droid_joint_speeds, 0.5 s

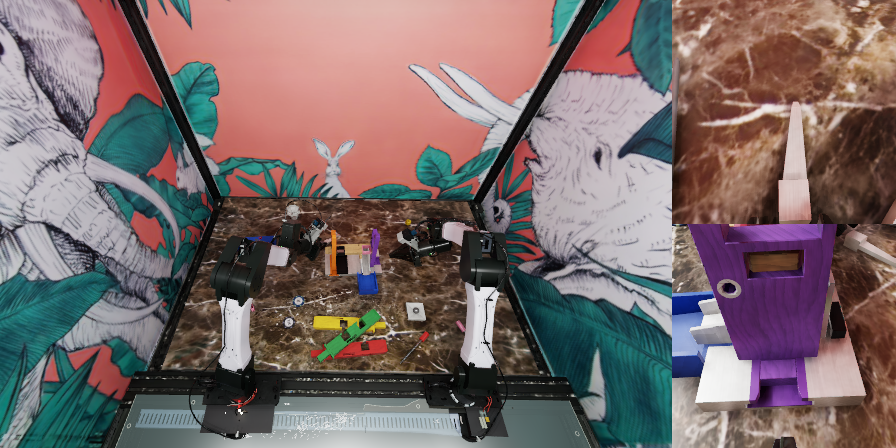R joints -1 137 96 -58 -65 -98, 418 -160 43, -3 91 -40, 100 2 -4, 0. L joints -14 122 64 19 25 20, 484 105 27, 59 -59 -56, -71 -70 -1, 27. Camera -129 56 874, 64 -1 -77, 1 -100 1

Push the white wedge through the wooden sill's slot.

[0.00, 0.00, 0.00, 0.00, 0.00, 0.00, 1.00, -0.02, 0.09, 0.08, 0.01, -0.02, -0.02, 0.71]
